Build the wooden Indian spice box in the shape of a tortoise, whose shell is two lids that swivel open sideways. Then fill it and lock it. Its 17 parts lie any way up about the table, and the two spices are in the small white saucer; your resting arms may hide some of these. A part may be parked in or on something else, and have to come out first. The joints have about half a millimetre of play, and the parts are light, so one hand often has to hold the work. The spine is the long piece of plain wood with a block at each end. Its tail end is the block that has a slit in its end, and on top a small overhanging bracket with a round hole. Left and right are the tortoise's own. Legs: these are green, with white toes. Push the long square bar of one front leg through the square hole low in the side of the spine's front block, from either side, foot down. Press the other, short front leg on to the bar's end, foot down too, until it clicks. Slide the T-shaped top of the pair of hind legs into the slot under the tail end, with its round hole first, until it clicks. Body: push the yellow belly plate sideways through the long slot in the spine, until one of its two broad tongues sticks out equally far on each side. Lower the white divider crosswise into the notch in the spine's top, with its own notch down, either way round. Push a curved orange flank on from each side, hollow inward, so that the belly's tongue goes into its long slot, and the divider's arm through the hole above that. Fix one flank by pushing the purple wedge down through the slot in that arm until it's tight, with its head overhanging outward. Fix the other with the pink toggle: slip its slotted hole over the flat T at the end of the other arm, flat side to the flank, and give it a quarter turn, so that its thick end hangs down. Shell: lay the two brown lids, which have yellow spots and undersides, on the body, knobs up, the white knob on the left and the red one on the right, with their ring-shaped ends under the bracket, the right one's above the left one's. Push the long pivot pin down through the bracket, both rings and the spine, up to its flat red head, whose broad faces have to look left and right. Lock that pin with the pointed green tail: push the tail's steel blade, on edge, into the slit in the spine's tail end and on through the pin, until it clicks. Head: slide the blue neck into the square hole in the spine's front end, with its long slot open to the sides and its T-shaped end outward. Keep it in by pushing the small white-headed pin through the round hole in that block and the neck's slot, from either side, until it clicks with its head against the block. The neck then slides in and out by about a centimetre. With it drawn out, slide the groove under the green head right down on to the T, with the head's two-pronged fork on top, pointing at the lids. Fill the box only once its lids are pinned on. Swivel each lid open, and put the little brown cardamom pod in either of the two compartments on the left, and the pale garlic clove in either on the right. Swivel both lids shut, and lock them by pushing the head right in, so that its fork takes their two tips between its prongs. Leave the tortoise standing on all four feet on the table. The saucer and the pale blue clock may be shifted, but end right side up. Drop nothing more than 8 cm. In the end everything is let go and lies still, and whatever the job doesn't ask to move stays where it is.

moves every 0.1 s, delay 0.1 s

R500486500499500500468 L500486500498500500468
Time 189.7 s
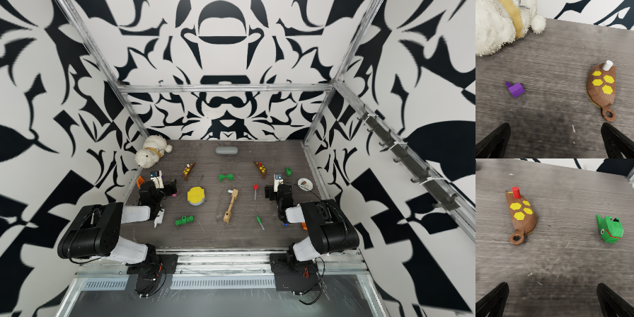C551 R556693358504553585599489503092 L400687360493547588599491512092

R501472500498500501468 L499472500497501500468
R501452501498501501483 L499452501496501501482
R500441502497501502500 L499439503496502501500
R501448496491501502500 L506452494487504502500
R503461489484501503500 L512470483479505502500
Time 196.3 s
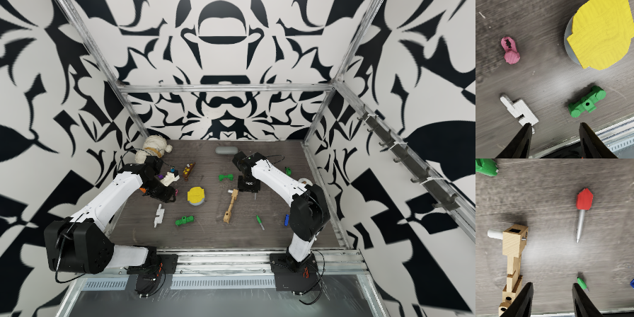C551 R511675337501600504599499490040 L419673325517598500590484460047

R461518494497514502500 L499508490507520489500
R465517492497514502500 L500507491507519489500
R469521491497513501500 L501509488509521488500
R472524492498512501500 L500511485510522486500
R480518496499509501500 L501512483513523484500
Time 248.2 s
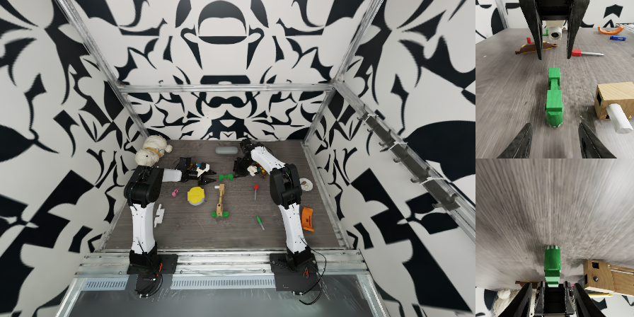C551 R496686372450587497505500400042 L468691370597525505505501400046

R493511500 L513505502
R491514499 L516506501
R491516497 L518505501
R491517496 L518505502
R492517496 L517506504501498503500
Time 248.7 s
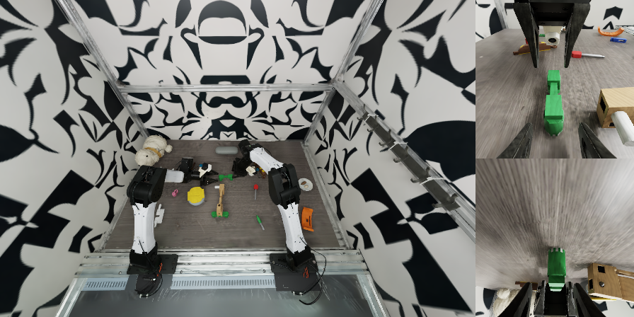C551 R494689373450586498507502400042 L472692370597524504505499400046

R492517496 L516506505501498503500
R492517497 L512505505501498503500
R492517496 L508504505501498502500
R494514497 L505502506502498502500
R497510496 L504500506502498502500
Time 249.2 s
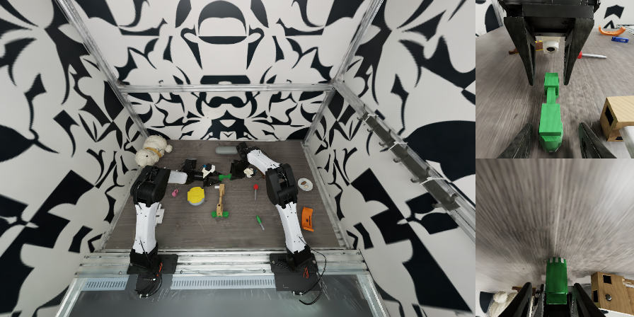C551 R491694372449586498507501400042 L476694370597525504505498400046

R499507497 L504500506502498502500
R499506497 L504500505502498502500
R500506496 L503500505
R500506496 L503499504
R500505496 L501499503
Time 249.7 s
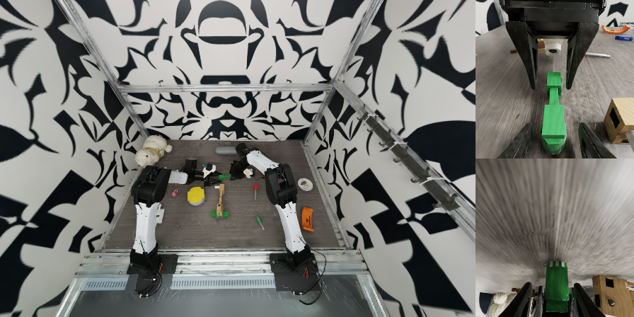C551 R491695372449586498506501400042 L476694371596526506506499400046

R499502498 L501498502
R499500499500500500460 L500499501501500500460
R500500500500500500460 L500499501501501500460
R501500500500500500479 L500499500500501500474
R501500500500500500479 L500499500500501499479
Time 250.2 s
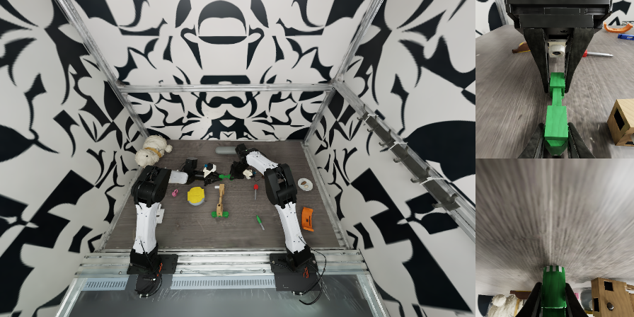C551 R490695372449586498506501400021 L476694371596527506507500400021

R501500499499500500479 L500499499500501499479
L500499499501501499479
R504499500 L499498499500500499490
R506498501499501499490 L497497499
R508497501 L496496499
R507496500499502499490 L496496499500499500490
R508497500 L497496497
R509497500499502498490 L496496497
R511497500499502497490 L495496497
R513497500499503497490 L494496497500498500490
R514497500499503497490 L493496496
R515496500499503496490 L492496496
R517496500499503496490 L491496496498498501490
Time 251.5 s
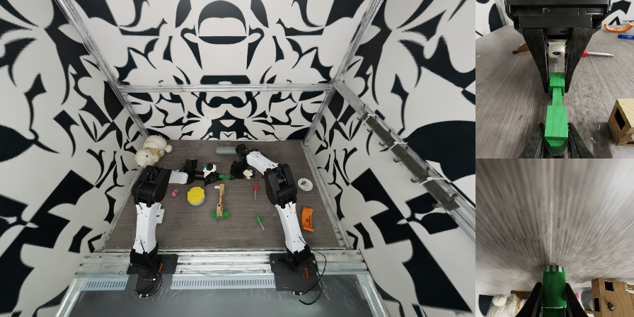C551 R490695372449586497506500400021 L476694371596526507507501400021

R519497500499504495490 L490496496497497501490
R518497500499504495490 L490496496497497501490
R518497500499503495490 L490496496497497501490
R517497501499503495490 L491496497497497501490
R517496501500503495490 L491496497497498501490
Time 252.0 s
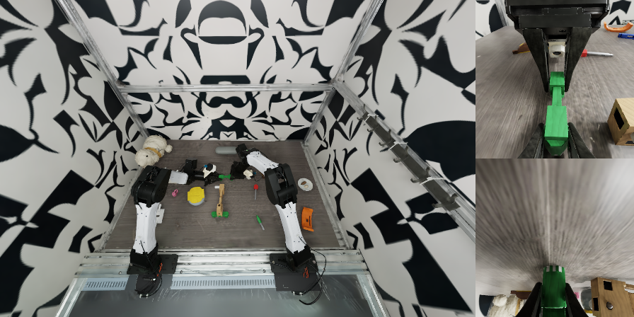C551 R491695371449586497506500400021 L476694371596526507507501400021

R517496501500503495490 L491496497497498501490
R517496502500503495490 L492496498497498500490
R514497501500503496490 L496496499
R508496501501501497490 L502496499
R501497500 L504496500
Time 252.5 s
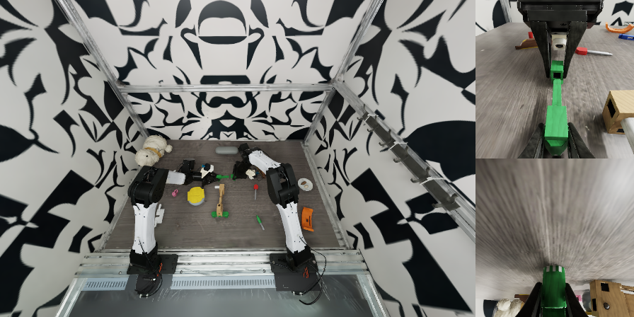C551 R496695372453588498502498400021 L473694370596527509510498400021

R498497500 L504496500
R496497500 L503496500
R496497500 L502497501
R495497500 L501498501
R496497501
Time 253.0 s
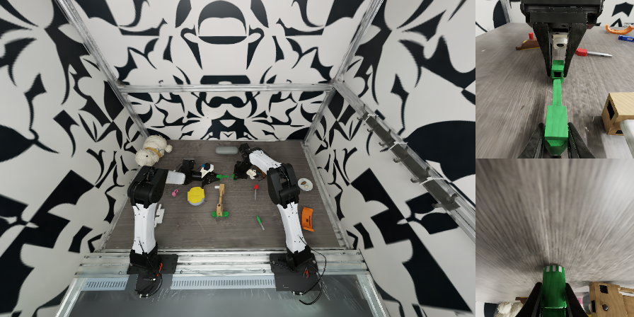C551 R496695372454589498502499400021 L473693371596527509510497401021

R497497501
R498497502
R498497502
R498497501
R497494510501499503490 L498497500
R497492518501498504490 L495495500
R496493524502497505490 L492494499
R497504524500495505490 L490493498
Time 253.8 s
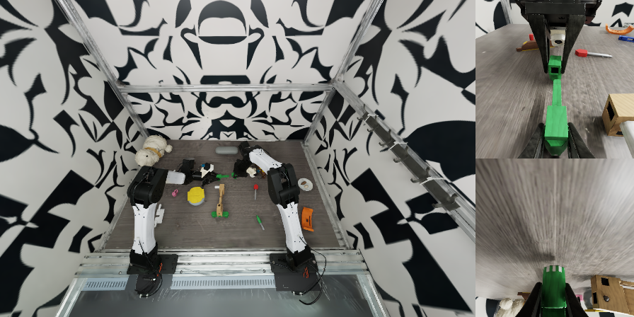C551 R495691375453588501503502400021 L473693371596527509510498400021

R500519510496496503490 L492496498
R500526500494496502490 L492499498
R499524494494497502490 L494501497
R497521495495497502490 L496501497
R498521496495498502490 L496501497
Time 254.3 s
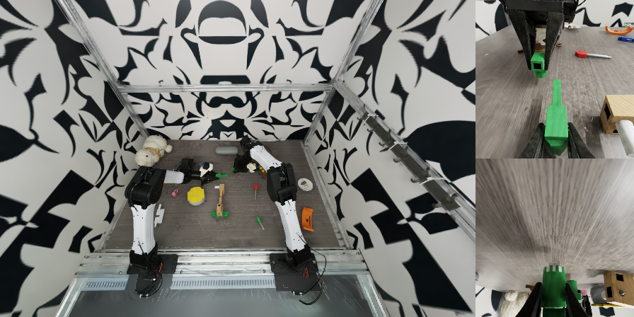C551 R496690380451587501505504400021 L472691371596527509510499400021

R498520497496498502490 L496500498
R498521497496498501490 L496500498
R498520497496499501490 L497500498
R498519498496499501490
R498517498496499501490
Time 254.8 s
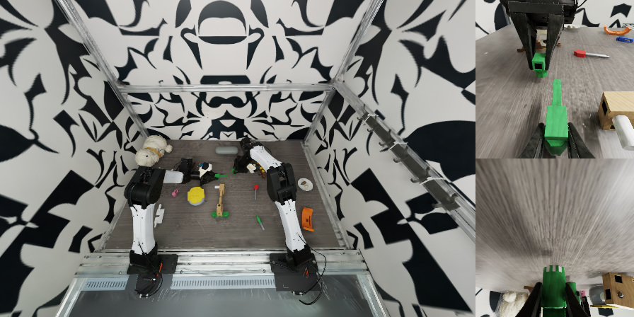C551 R495693379450587499506502400021 L471691370596527508509498400021

R499511499498499501522
R499502501500500501522
R499500501501500501519
hold
hold
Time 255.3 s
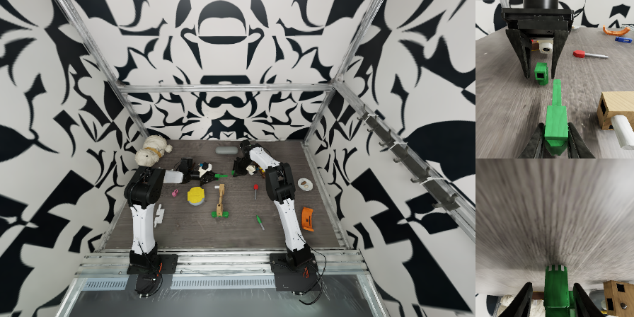C551 R495696379449586497506500400042 L471691370596527508509498400021

hold
R508485500
R516472500
R516461494502496497510
R512450489505492495510
R499453479509487491506
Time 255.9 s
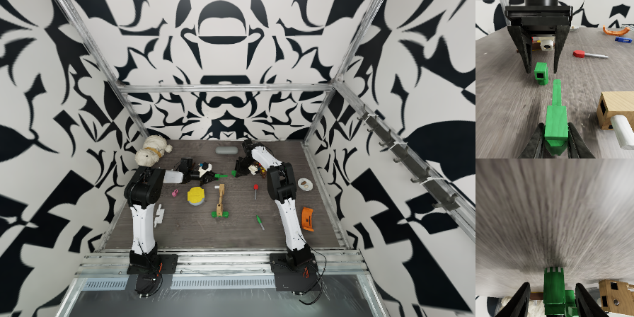C551 R499694379450587495507498400049 L471691370596527508509498400021

R491458471512483488500
R485467466514480486500
R486477464514480485500
R492483467514481484500
R496483472515482484500
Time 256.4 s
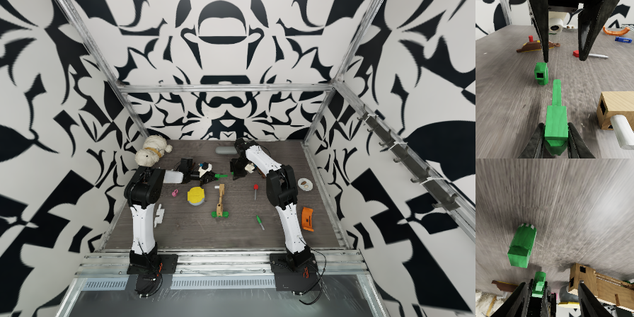C551 R493685365464593494532506405052 L471691370596527508509498400021

R497480475517481485500
R497478476518481485500
R497479476518481485500
R497480478519481486500
R498482479519481486500
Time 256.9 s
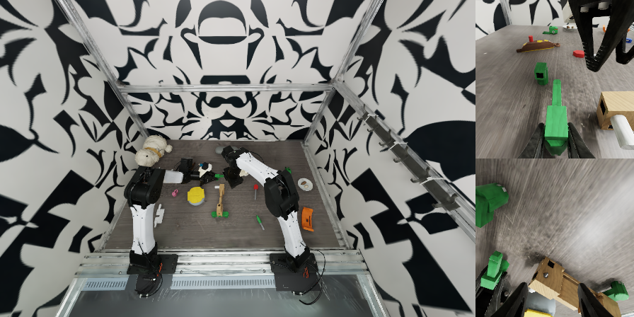C551 R489684351482598500557511418052 L471691370596527508509498400021

R498483480519481487500
R497482482519481487500
R496482483519481488500
R496483483520481488500
R496484483520481488500
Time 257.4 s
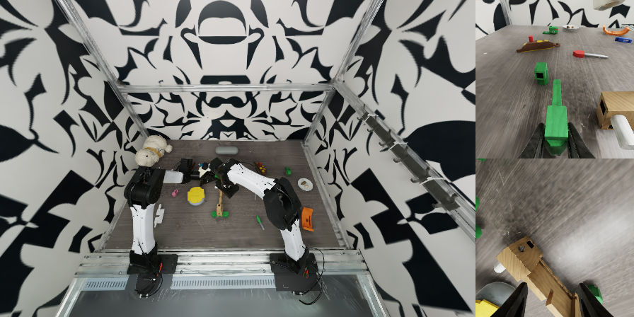C551 R486684339495599511578511439052 L471691370596527508509498400021

R496484483521481489500
R494483485521482489500
R494483485522482490500
R493482486522482491500
R494482485522482491500
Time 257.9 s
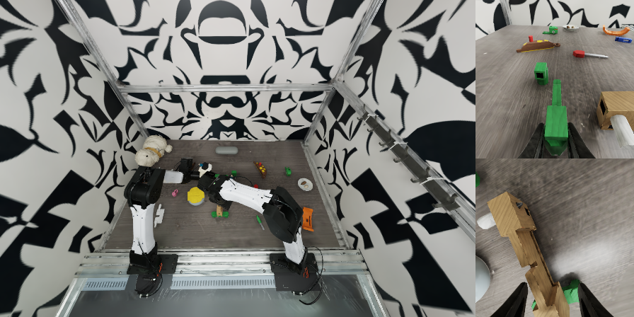C551 R483685327504596528593506464052 L471691370596527508509498400021

R493480485523482492500
R494481484522482493500 L495487500
R494483481521482493500 L489475499
R496484490520486494500 L494463495500501500490
R497484499518490497500 L501457491500502500490
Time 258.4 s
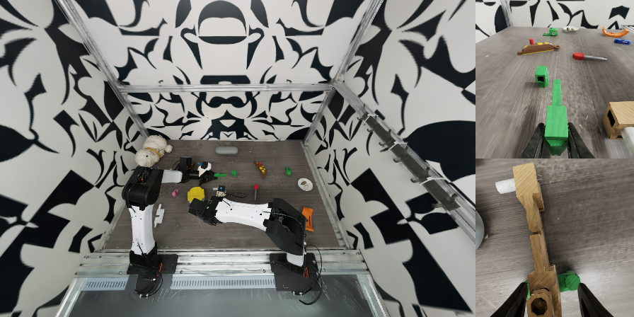C551 R480685316505589546600499490052 L469685370596527509510500400021

R497484505516493499500 L508460486499504500490
R498483508513496501500 L513465481497505500490
R497481508511497502500 L516471479496505500490
R498480507509499503500 L516475479496505500490
R499480507508500503500 L512480482496504500490
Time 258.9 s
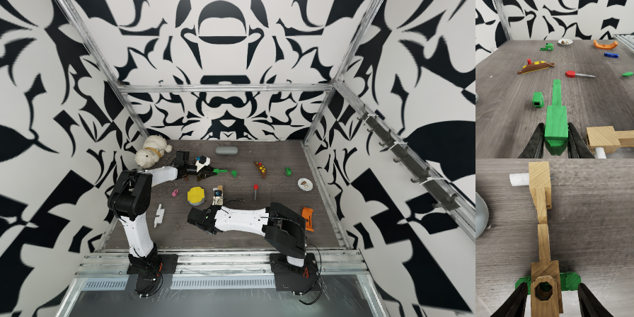C551 R480686316504585553600497497052 L473669365596526506505503400021

R499480506508500503500 L510488484495503501490
R499481505508500503500 L508494485495502501490
R500484504506500502500 L508498485495502501490
R500490503504500501500 L507500487495502501490
R501497502 L506500489495501501490
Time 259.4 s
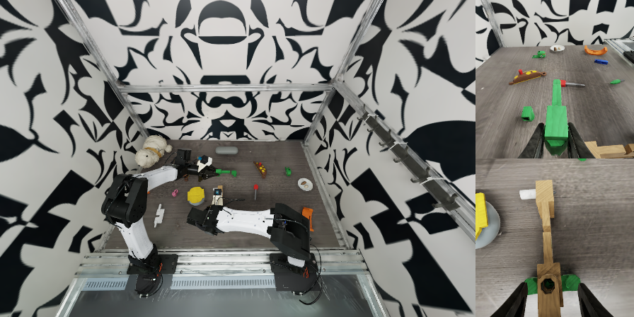C551 R480681317502581558600500497052 L476664360596526502502502400021

L505500490496501501490
L505500490496501501490
L505499491497501501490
L504500493497501501490
L503502495497500501490
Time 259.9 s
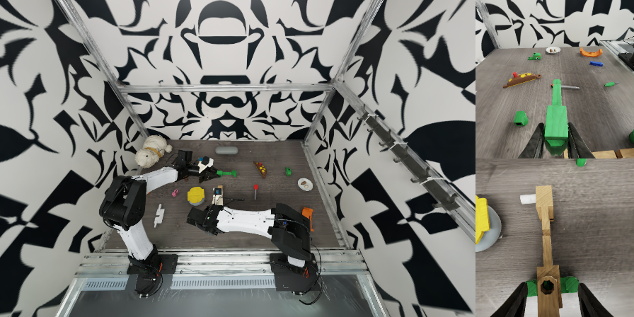C551 R480681318502581559600499497052 L478663357597526500500502400021

L502503497496500501490
L501504498496500501490
L501503499497500501490
L501503499497500501490
L501502499
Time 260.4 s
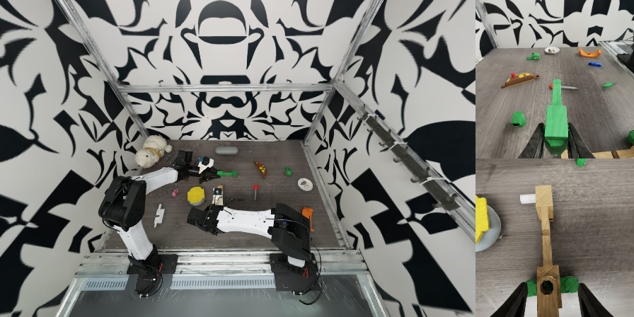C551 R480681318502581559600499497052 L478663356597526500500500400021

L501502499
hold
hold
hold
L500500502
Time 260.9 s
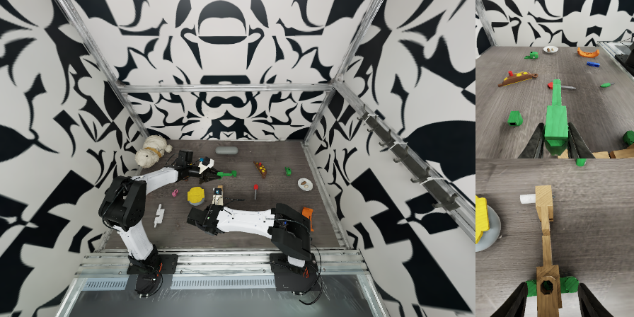C551 R480681318502581559600499497052 L478663356596527499500498400021

hold
L500500502
L500500502
L500500502
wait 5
R500502501500499500500
R500503502500498500500
R499503502500497500500
R497502502500496501500
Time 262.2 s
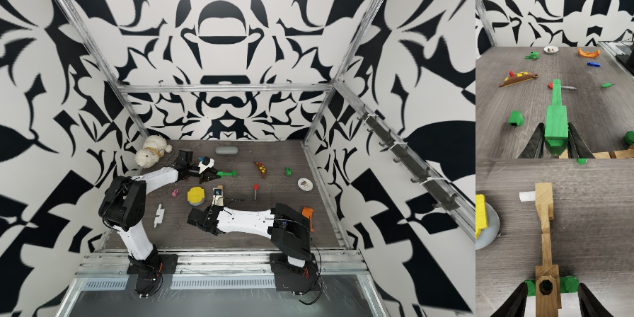C551 R480682317502581558600498499052 L478663356596527499500499400021

R496501502500495501500
R496501502500495501500
R496501505501496502500
R497502507501498502500
R497503509
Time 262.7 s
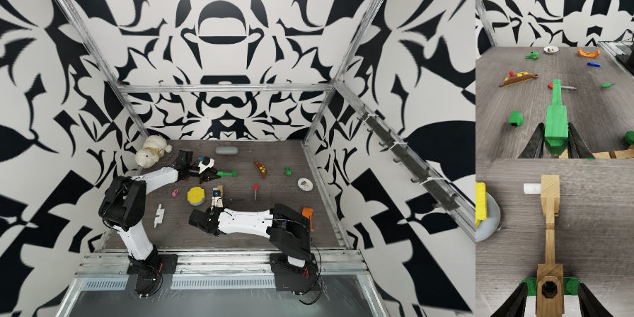C551 R479685317499582558600497505052 L478663356596527499500499400021

R497504511
R498507512
R498510511
R499509508
R499508506
